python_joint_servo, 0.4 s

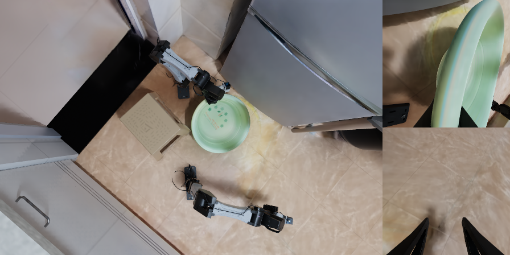R joints -21 96 86 -39 4 -11, 425 -487 206, 58 -29 -76, -27 -95 16, 60. L joints -40 55 47 -57 2 -60, 170 162 138, 31 -30 -90, 27 -88 39, 20. Camera 15 -44 1529, 1 5 -100, 100 -9 1
right.servo_j([-0.374, 1.680, 1.497, -0.679, 0.066, -0.186])
right.gripper.move(0.060)
left.servo_j([-0.698, 0.962, 0.822, -0.988, 0.033, -1.050])
left.gripper.move(0.020)

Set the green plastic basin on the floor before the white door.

right.servo_j([-0.375, 1.679, 1.495, -0.750, 0.021, -0.185])
left.servo_j([-0.688, 0.935, 0.590, -0.524, 0.095, -1.192])
left.gripper.move(0.000)
